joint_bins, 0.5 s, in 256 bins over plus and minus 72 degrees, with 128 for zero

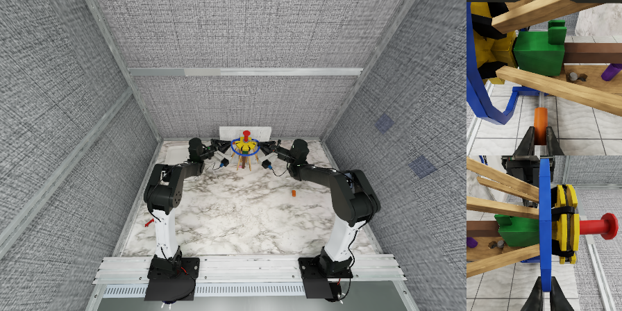R joints 13 112 65 48 -46 -89, 480 -67 235, 51 86 1, 0 -1 100, 8. L joints -9 123 73 50 52 90, 517 87 204, 48 -87 1, 1 -1 -100, 13. Camera -57 67 796, 64 0 -77, 0 -100 0

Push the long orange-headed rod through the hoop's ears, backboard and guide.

128 128 128 128 128 128 28 127 128 128 128 128 128 0
